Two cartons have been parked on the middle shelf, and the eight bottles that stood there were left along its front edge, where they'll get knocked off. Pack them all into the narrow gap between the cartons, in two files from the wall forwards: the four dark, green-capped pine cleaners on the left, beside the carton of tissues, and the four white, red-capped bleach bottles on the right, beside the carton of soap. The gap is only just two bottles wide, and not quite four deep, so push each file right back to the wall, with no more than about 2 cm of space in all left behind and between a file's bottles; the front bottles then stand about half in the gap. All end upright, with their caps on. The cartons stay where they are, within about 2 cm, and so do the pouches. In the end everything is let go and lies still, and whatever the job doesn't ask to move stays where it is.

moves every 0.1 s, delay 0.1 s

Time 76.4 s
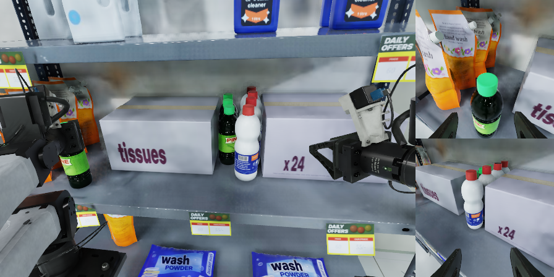C526 R556556355458521588590500543056 L408558382463524590592499538064

R497493497 L502496500
R498493498 L503497501501502502500
R498493498 L503497501
R498493498 L503497500
R497493497 L503498500
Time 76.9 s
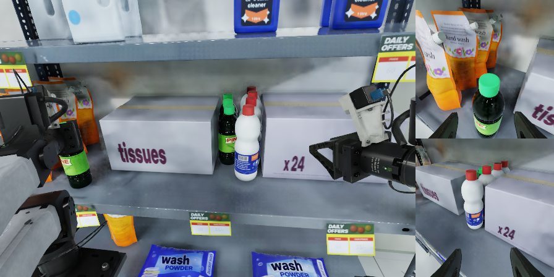C526 R556556355458521588590500543056 L407557382463523590592499538064

R497493497 L503497500
R498493498 L503497500
R498493498 L503497500
R498493498 L503498500
R497493497 L503497500
R497493497 L503497500
R498493498 L502497500
R498493498 L502497500
R498493498 L503497500
R497493497 L503497500
R497493497 L503497500
R498492498 L503497500
R498493498 L503497500
R498493498 L503497500
R497493497 L503497500
R497493497 L502498500
R498493498 L502498500
R498493498 L502498500
R497493498 L502498500
R497493498 L503498501
R498493498 L504498501500499501500
R498493498 L505498504500495501500
R497493497 L503497505500490501500
R497493497 L493496512500484500500
R498493498 L484493517500479499500
R498493498 L476493522500483499500
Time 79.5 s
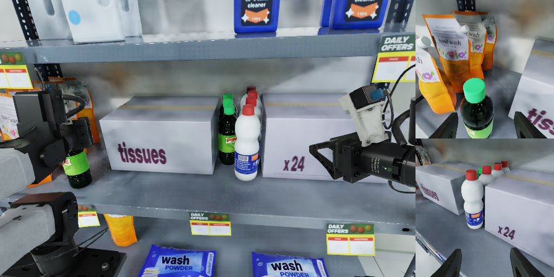C526 R556556355458521588590500543056 L411558387460523589591501541064

R498493498 L473485526502489500500
R497493498 L478480523504495500487
R497493497 L487483520503499500487
R498493498 L496484514503502500460
R498493498 L500483510503502501460
